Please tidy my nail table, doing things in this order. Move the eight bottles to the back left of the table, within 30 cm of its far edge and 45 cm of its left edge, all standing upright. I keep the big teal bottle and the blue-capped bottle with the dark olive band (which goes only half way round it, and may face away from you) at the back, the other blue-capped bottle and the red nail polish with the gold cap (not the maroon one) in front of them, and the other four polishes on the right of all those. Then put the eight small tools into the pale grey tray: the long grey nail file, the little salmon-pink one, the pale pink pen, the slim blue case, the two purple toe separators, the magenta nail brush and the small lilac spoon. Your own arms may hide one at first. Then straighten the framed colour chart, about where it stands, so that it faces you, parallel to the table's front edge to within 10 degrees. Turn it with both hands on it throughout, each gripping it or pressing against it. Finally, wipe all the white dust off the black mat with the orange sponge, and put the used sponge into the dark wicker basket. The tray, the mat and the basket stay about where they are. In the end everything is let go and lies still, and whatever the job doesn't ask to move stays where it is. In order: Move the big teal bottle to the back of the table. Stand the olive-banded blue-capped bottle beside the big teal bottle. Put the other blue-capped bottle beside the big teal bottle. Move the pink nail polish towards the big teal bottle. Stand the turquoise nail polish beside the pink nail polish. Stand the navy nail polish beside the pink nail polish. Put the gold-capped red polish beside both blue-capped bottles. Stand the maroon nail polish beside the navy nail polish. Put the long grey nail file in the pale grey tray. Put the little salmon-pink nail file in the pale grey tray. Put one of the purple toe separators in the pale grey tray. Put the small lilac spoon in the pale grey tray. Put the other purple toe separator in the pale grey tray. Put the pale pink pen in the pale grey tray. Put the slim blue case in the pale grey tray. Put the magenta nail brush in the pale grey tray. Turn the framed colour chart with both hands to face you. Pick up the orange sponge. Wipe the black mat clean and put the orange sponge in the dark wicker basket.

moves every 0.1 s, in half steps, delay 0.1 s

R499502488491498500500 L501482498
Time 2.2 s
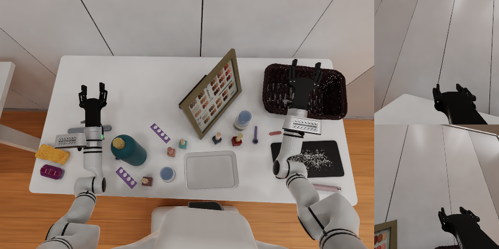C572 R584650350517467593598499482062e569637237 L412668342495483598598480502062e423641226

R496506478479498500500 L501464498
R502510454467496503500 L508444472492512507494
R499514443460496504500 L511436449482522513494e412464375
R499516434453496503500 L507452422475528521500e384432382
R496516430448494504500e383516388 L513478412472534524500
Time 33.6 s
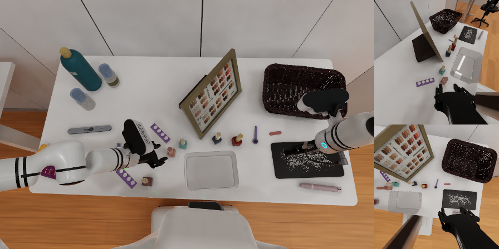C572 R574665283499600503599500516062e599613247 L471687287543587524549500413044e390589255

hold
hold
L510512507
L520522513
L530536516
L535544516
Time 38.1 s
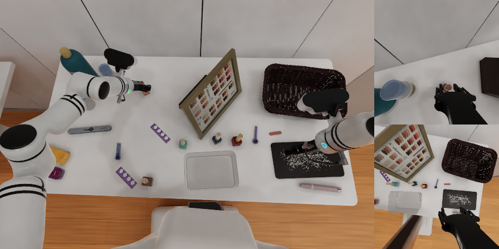C572 R574665283499600503599500516062e599613247 L449697357517587547594500465043e418602273

hold
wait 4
L497482492
L496466486
L494438468
L495422450499504502500
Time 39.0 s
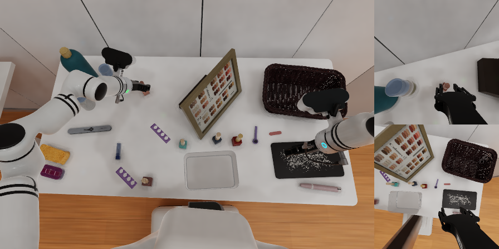C572 R574665283499600503599500516062e599613247 L449693355518587547594499466043e414598272

L521448425501514503500
L546484409502516501500
L563508393499522502500
L563508398501522503500
L564508396501520503500
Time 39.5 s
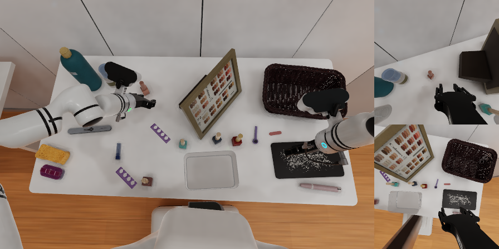C572 R574665283499600503599500516062e599613247 L458685333522587545590500456043e403587268

L565508394500520500500
L569508394500520500500
L569510396500518500500
L568508400498518499500
L564508405498518499500
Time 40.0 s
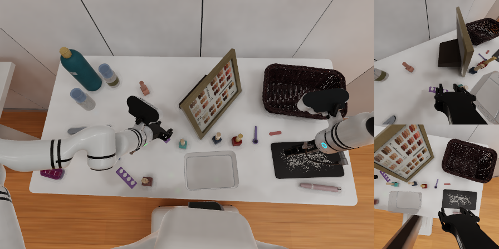C572 R574665283499600503599500516062e599613247 L474687307528587541581501442043e402594266

L548506426498514499500e514546494
L536504444498510499500e513538493
L518502474
L508500489
L501502498
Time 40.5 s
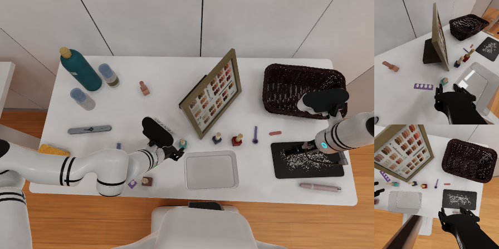C572 R574665283499600503599500516062e599613247 L483688293532587538576500435043e405602266

hold
hold
L509512509
L516524517
L524536524
L527544526
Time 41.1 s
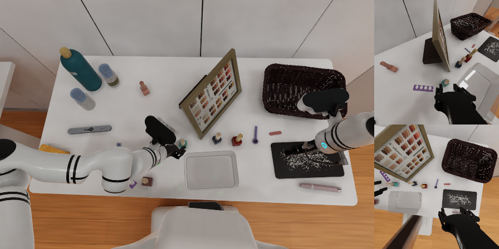C572 R574665283499600503599500516062e599613247 L485692296532587538576500435043e407604266

L522536518
L515526510
L509514505501500498460
L504504502501500498460
L501502498500500500471
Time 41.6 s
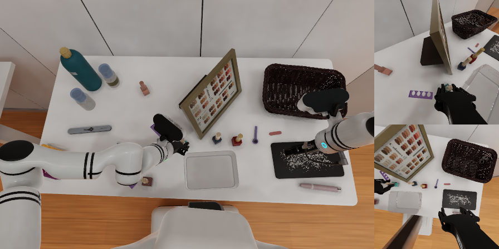C572 R574665283499600503599500516062e599613247 L489698300532587538576500435022e411608266

L501500498500500500485
L501500498500500500486
L503500499500500500486
L502482501
L500464500
L502454505
L500454504
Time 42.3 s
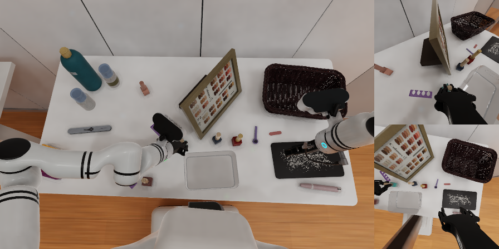C572 R574665283499600503599500516062e599613247 L489696299532587538576500435015e411607267

L500472504
L500488504
hold
L501498503
L501498503
L501498503
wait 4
L481498510
L461500518500496500490
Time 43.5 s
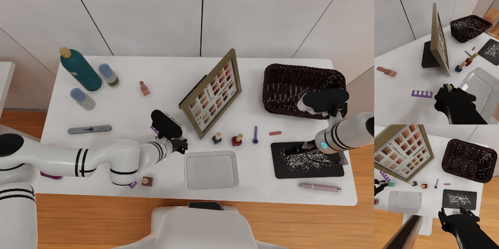C572 R574665283499600503599500516062e599613247 L488690299533587538576500435015e409603268

L424502532499490502490
L402502541499488502490
L382500553502484501490
L379502554500482500490
L384502565499482502490
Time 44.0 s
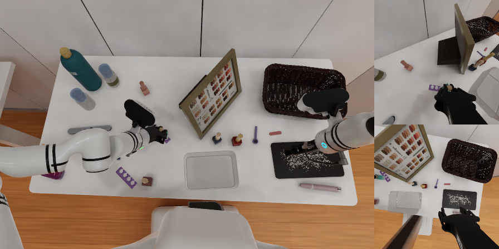C572 R574665283499600503599500516062e599613247 L468690309529586541581500442015e398594263

L392502576499482502490
L408498592502482501490
L419498602502484501490
L438496612501484498490
L448492624501482498490e538520531
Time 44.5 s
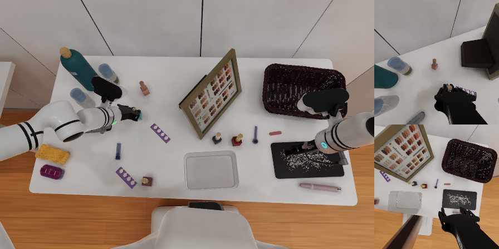C572 R574665283499600503599500516062e599613247 L443691330522587544588501453015e397586263

L462494623502482496490e542554527
L466504611498480495490
L476534571496486498490
L494554537497492496490
L503554506
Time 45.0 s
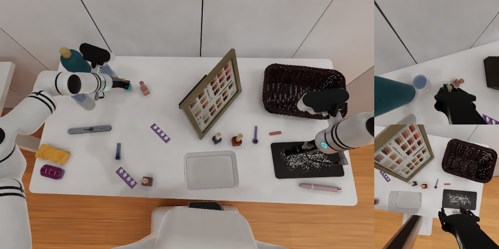C572 R574665283499600503599500516062e599613247 L433692357517586547593502463015e409596270

L504538500
L505518498500498500526
L504508497500498500526
L501502498500502500521
L496502498500500500505
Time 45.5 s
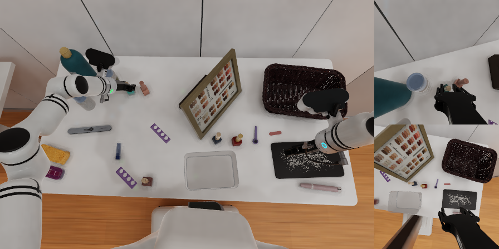C572 R574665283499600503599500516062e599613247 L434698358517587547594500465038e415602271

L499504497
L499504497
hold
hold
hold
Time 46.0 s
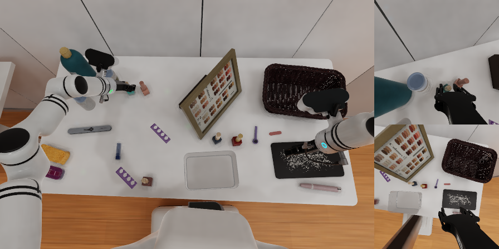C572 R574665283499600503599500516062e599613247 L434698358517587547594500465040e414601271

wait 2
L497482492
L494464486
L491434470
L495416454
L527442433498504504500
L556472419497504505500
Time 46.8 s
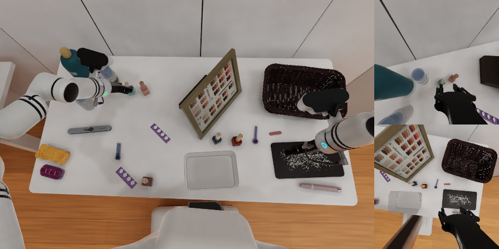C572 R574665283499600503599500516062e599613247 L435687349517587546594499467040e404588268

L581490407495508504500
L581490411498508504500e504472502
L580492413498508504500e502500501
L581496411495506504500
L590500416495504504500
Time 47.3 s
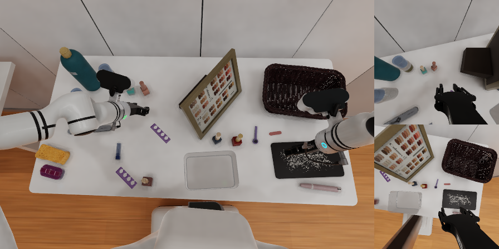C572 R574665283499600503599500516062e599613247 L453685326515589542594500466040e405578269

L601498424496506503500
L610498434495506502500
L614498443495504502500
L622498454496504500500
L623500459495504502500
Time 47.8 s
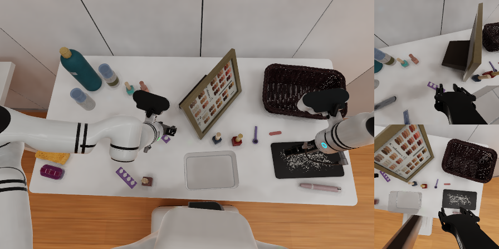C572 R574665283499600503599500516062e599613247 L478685309513592538594500466040e420584276

L624498466
L627498470495502502500e617528505
L620500470495502502500e611526495
L612502471495500502500
L586502475
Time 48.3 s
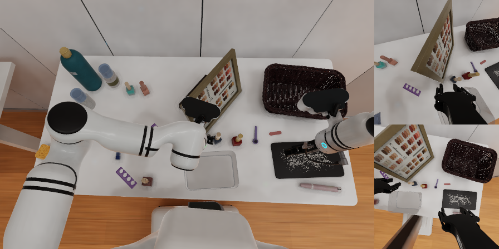C572 R574665283499600503599500516062e599613247 L508685301512593533594501465040e447590279

L561498483
L527500492
L511498497
hold
hold
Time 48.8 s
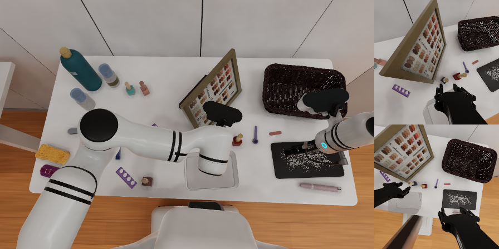C572 R574665283499600503599500516062e599613247 L518685298512594533593501464040e458591277

L506512510498500499500
L509524518
L508542523
L508552523
L508544515
L504532509
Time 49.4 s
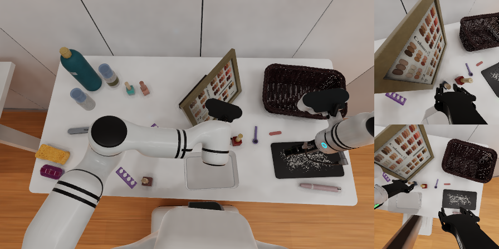C572 R574665283499600503599500516062e599613247 L520693303512594532593500464040e460596275

L503516504498500499460
L500504500500498500460
L500500500500498500473
L501500498500500500484
L500500500500500500484
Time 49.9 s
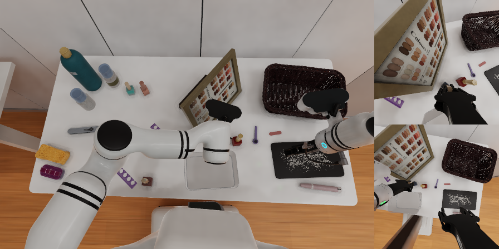C572 R574665283499600503599500516062e599613247 L520697304512594532594500465017e461598274

L500500500500500500484
L500482500
L500464500
L503454504
L500454504
L500472504
L500490504
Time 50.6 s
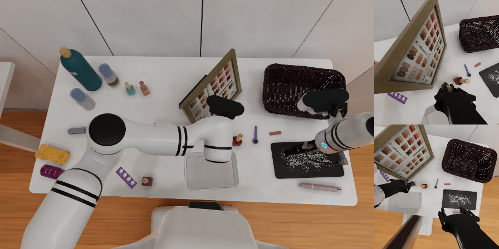C572 R574665283499600503599500516062e599613247 L521689304512594531594500465017e460593276

hold
hold
L487484495
L473470486
L446450478500498500490
L426434472
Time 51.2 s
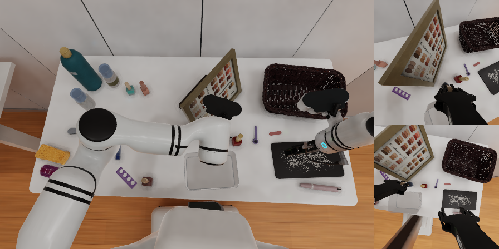C572 R574665283499600503599500516062e599613247 L517684301512594531594500465016e455590278

L402440489502494501490
L387452504502492501490
L378476526502492501490
L378494542500490500490
L382510560500490500490
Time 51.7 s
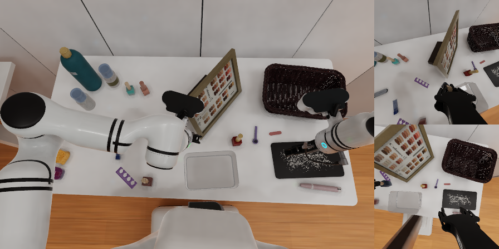C572 R574665283499600503599500516062e599613247 L491673301511594532595500469017e433581280

L389518568500490500490
L397528579500488500490
L405536586500488500490
L410538588500488500490
L411538587500488500490
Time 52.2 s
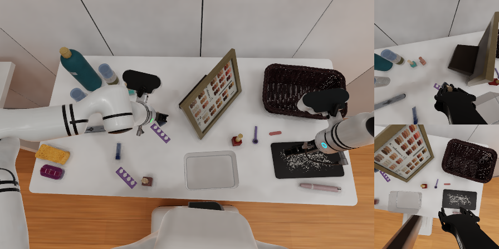C572 R574665283499600503599500516062e599613247 L466679320508594533597500474017e414583275

L414538586501488498490e483536489
L415540584501488498490e495542493
L447552553498490499490
L473562526498494499490
L497552505
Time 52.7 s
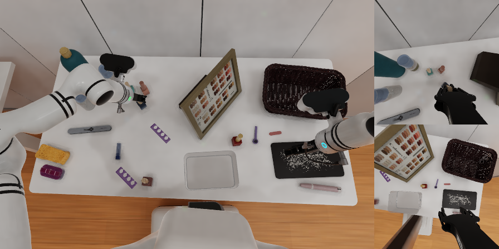C572 R574665283499600503599500516062e599613247 L448690339506594534598501481017e411591273

L496538498
L503518499500500500528
L501506498500500500528
L499500502500500500523
L497500501500500500506
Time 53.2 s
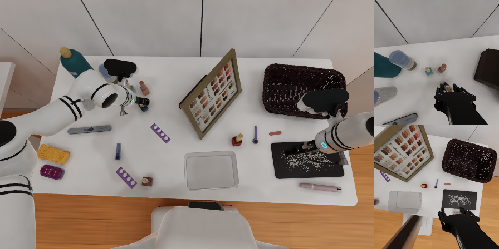C572 R574665283499600503599500516062e599613247 L448696339506594533598500481040e413595273

hold
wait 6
L500480496
L499460488
L505432473502502501500
L513414459502506501500
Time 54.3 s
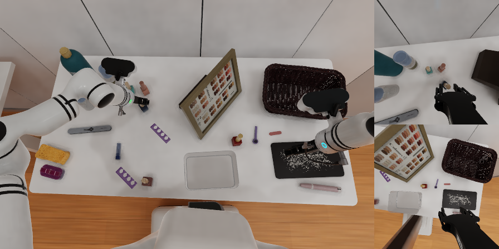C572 R574665283499600503599500516062e599613247 L448691337506594533598500482044e411592272

L548442439504518500500
L574478424506522497500
L590500407504528497500
L588500411505528498500
L597502415505528498500
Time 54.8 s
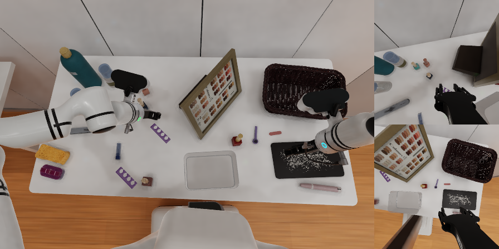C572 R574665283499600503599500516062e599613247 L464681319514592536594499467044e407585271

L602504418505530498500
L612506430505530498500
L616506439504530497500
L624506454505528496500e579540521
L627508465506528497500e586538516
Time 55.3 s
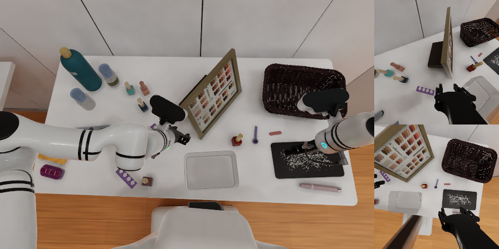C572 R574665283499600503599500516062e599613247 L491682302525590536584499445044e420591276

L630508476506528497500
L631506483505526496500
L626506488505524496500
L622506488504524497500
L592506488503518499500
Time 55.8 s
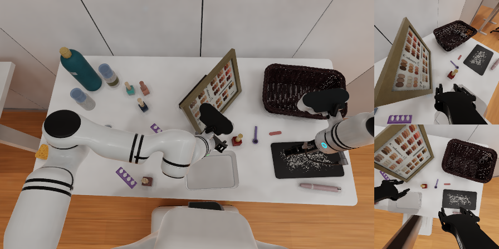C572 R574665283499600503599500516062e599613247 L522684298535587533569500428044e441597278

L566504490503512499500
L532504494501506498500
L514500496
hold
hold
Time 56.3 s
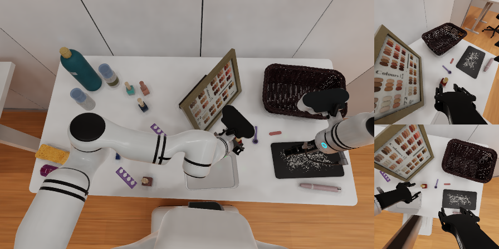C572 R574665283499600503599500516062e599613247 L534684297539587532564500423044e451598277

hold
L508512506
L518524514
L526540516
L527548517
L521542511
L513530505
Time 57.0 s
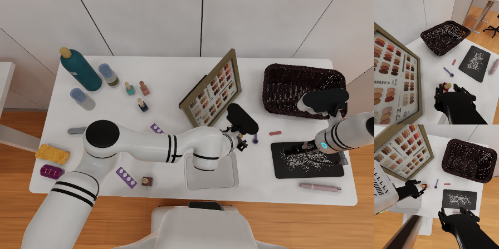C572 R574665283499600503599500516062e599613247 L539692302539586532564500423044e455602275

L506516501499502502460
L501506498501502503460e510494498
L501502498502500501470
L501500498500500500484
L501500498500500500484
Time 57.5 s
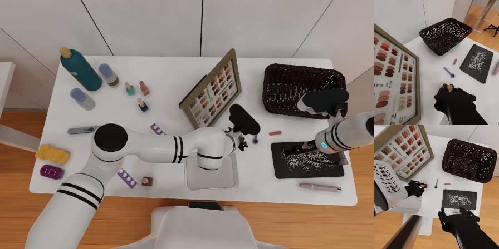C572 R574665283499600503599500516062e599613247 L540695302538587532564500423016e458603274

L501500498500500500484
L500484500
L500466500
L501454503
L500454504
L501472503
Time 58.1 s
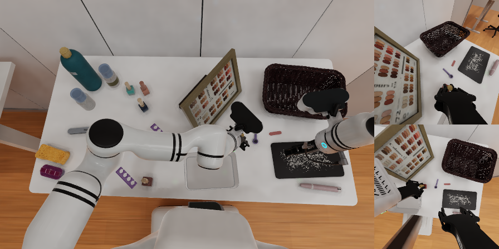C572 R574665283499600503599500516062e599613247 L540688301538587532563500423016e457600275

L500490504
hold
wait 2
L483486502500496500490
L464474504500492500490
L435456508500486500490
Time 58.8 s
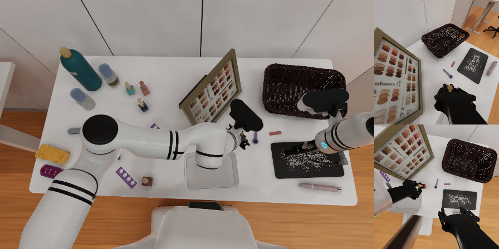C572 R574665283499600503599500516062e599613247 L539685301538587532564500423016e456597276

L414442509500482500490
L399432512502480501490
L394428512502480501490
L392426511502478501490
L392426511502478501490
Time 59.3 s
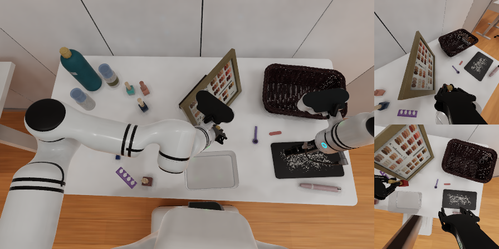C572 R574665283499600503599500516062e599613247 L515669303532587538577500436016e437586280

L392428511502478501490
L391428513502476501490
L390430512502476501490
L390432512500476500490
L382450522500474500490
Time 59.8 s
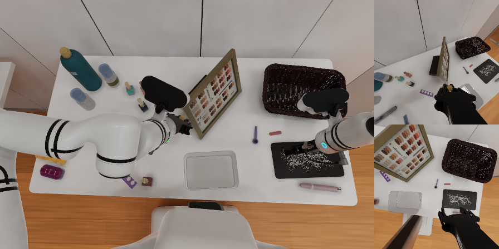C572 R574665283499600503599500516062e599613247 L488651304523587543588500453016e417573275

L376466529502472501490
L376500538502472501490e419500444
L383524547500472500490e431518447
L390552550498472499490
L399564555500474500490
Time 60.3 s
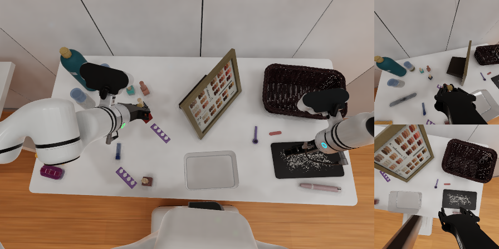C572 R574665283499600503599500516062e599613247 L459649314513587548596500474016e397570263

L403574551497476501490
L408574551498476499490
L409576552500476500490
L410576550500476500490
L413576549498476499490
